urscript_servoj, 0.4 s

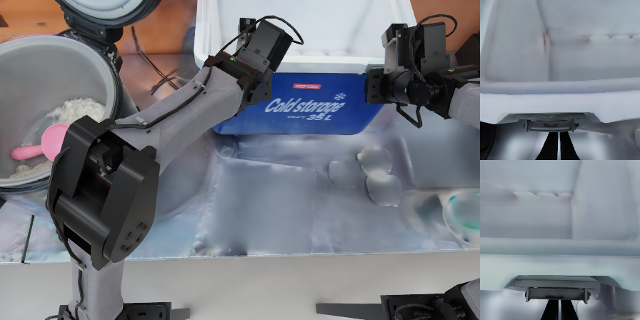R joints 12 104 72 -20 9 8, 464 -238 304, 62 -2 -79, -1 -100 2, 4. L joints -35 120 98 -33 -23 -27, 472 55 316, 65 1 -76, -3 -100 -4, 3. Camera 33 81 894, 40 -2 -92, -3 -100 1
servoj([0.2047, 1.8069, 1.2526, -0.3527, 0.1606, 0.1462]) # right
rq_move(245) # right
servoj([-0.6192, 2.0982, 1.7055, -0.5727, -0.3928, -0.4684]) # left
rq_move(246) # left

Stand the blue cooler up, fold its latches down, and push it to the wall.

servoj([0.2178, 1.7129, 1.1803, -0.2904, 0.1669, 0.1458]) # right
rq_move(246) # right
servoj([-0.6315, 2.0156, 1.6038, -0.5022, -0.4134, -0.4852]) # left
rq_move(249) # left
